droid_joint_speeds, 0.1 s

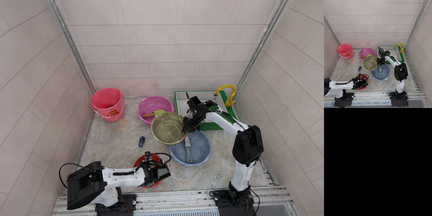R joints 24 109 94 -66 -24 33, 334 -78 144, -3 43 -90, 13 90 42, 15. L joints -70 78 32 -36 -28 -73, 147 136 29, 49 4 -87, -8 100 1, 72. Camera -126 82 909, 65 -3 -76, -4 -100 1

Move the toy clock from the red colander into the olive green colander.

[0.00, 0.00, 0.00, 0.00, 0.00, 0.00, 1.00, -0.01, 0.02, -0.01, 0.00, -0.01, -0.02, 0.24]
